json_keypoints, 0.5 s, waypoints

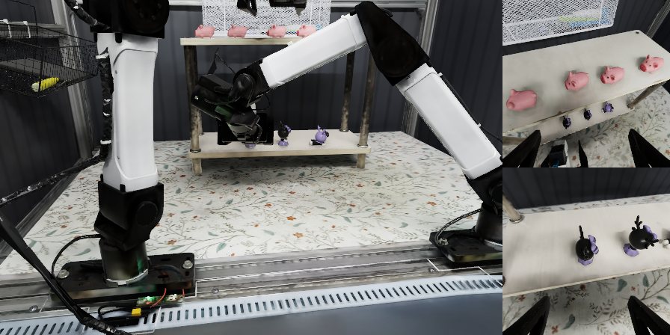R 371 75 118, 83 -21 -52, -23 -97 3, 83. L 356 14 404, 80 -31 -51, -36 -93 0, 93. Camera -445 175 364, 92 -12 -37, -13 -99 0
{"right": {"points": [271.3, 100.3, 180.4, 382.3, 125.0, 116.3, 359.0, 25.2, 119.6]}, "left": {"points": [260.1, 51.4, 465.9, 335.8, -38.4, 404.3, 376.8, 66.6, 404.7]}}

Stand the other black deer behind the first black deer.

{"right": {"points": [252.6, 97.2, 209.3, 360.1, 124.6, 139.5, 335.1, 22.5, 140.2]}, "left": {"points": [260.1, 51.5, 465.7, 335.6, -38.7, 404.1, 376.8, 67.1, 404.5]}}
